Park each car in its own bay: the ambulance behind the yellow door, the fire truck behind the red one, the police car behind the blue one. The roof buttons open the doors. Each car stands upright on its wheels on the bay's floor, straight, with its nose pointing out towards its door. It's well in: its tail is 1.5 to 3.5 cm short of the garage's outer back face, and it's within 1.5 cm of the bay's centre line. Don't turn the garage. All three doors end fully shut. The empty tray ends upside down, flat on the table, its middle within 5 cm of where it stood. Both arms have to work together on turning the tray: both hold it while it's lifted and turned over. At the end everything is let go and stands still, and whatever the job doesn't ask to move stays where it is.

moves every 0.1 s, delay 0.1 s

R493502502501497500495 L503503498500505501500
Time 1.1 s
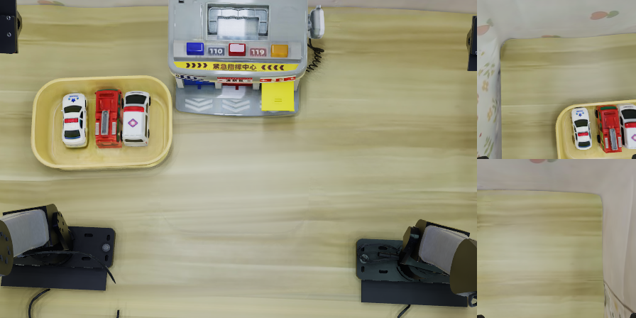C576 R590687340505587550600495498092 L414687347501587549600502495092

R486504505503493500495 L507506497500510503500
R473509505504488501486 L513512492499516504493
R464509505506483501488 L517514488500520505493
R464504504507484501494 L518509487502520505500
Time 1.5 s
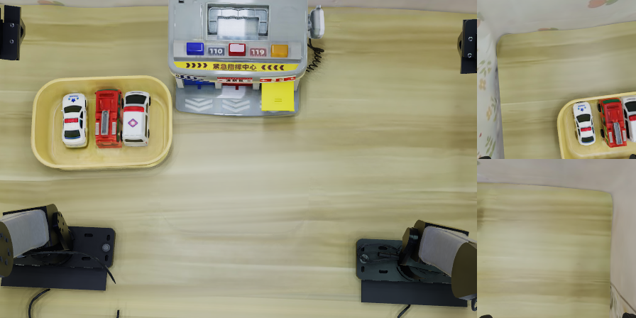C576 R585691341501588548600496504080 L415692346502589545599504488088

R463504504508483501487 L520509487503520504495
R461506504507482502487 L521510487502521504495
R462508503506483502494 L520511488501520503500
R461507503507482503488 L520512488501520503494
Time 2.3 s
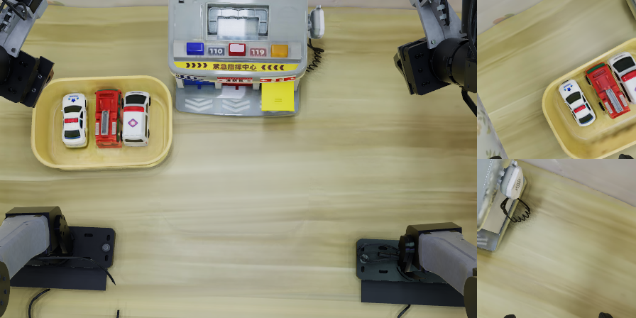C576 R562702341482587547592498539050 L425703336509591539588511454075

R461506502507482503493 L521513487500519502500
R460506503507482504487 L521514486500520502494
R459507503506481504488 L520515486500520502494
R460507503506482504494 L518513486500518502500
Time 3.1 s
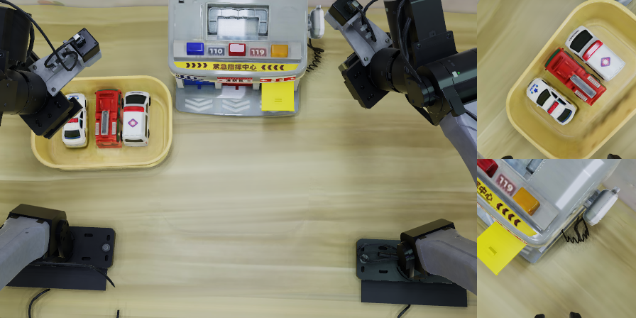C576 R538712341464584540573498568017 L436714327516594530565513425061

R457514503503481504491 L518516485499519503494
R462512502503483504500 L515515486500517503500
R467511501502485504494 L516517485499518504495
R472508500502487503494 L518519483499521504495
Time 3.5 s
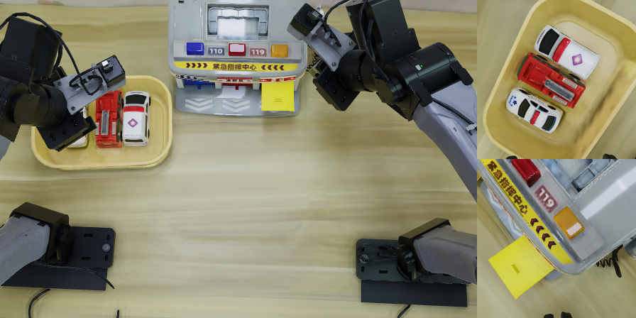C576 R528718341458584534561499579003 L441720323518595524549512414055

R480504500502491503500 L521522480498523505492
R486501500502493503500 L518521481499522505494
R492499500501496503500 L513515486500517503500
R493499500501496502500 L510512489500514503495
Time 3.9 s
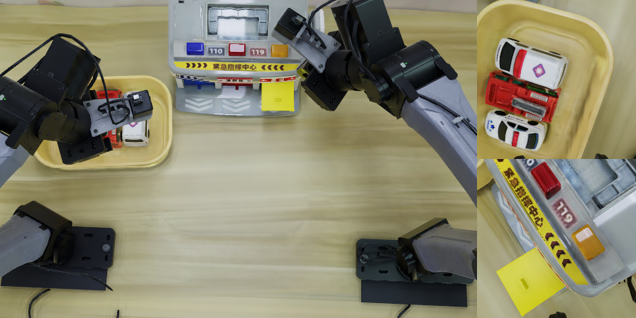C576 R523719341455583532555498583000 L448727317518597516528511405046

R494499499500497502500 L509510491500512502495
R494499499500497502500 L508511490499512502500
R495500499500497502500 L506511491499510503500
R496500499 L505509492499509503500
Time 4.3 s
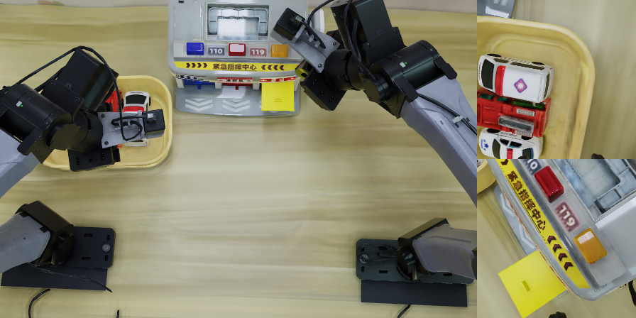C576 R523719341453583532554499584000 L451731314518597514516511402041

R497500499 L504507493499507502500
L502507493498506502500
L502508493498506503500
L503509492497507503500
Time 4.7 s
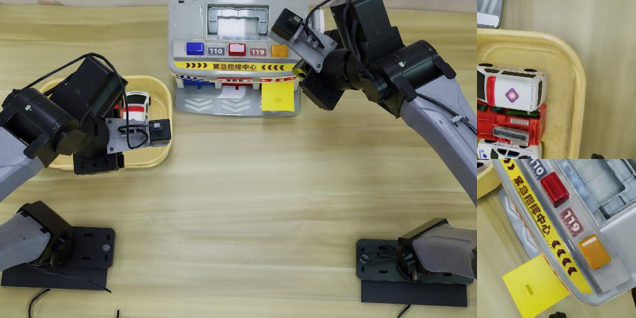C576 R522719341452582531553499585000 L452732313518598513510512401041

L502508492497506503500
L500506494498504502500
L499504495498503502500
L498503495498503502500
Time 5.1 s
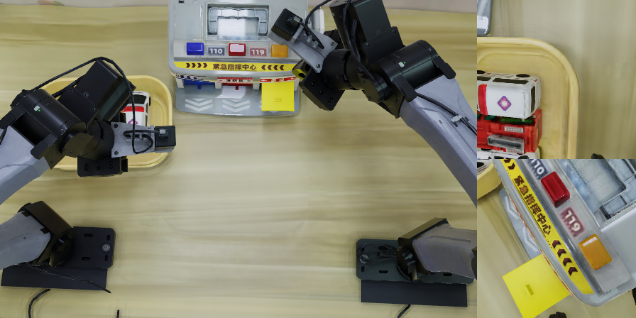C576 R522719341452582531553499585000 L454734312517598511506511401041

L498503495498503502500
L498503495498502502500
L498503496
L497503496
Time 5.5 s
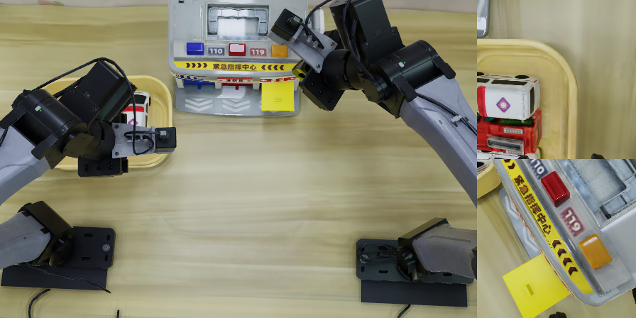C576 R522719341452582531553499585000 L454734311517598511504510401041

L497502497
L498501498
L499500498
L499500498
